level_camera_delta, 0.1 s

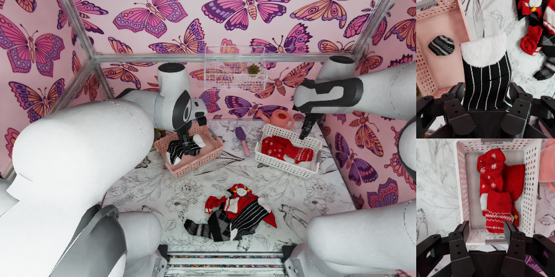R 398 658 584, 0 100 0, 46 0 89, 50. L -91 626 491, 1 100 0, 29 0 -96, 65. Camera 890, 0 77 64, 100 0 0

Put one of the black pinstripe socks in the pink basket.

R500500500500500500501 L493516529500500501460
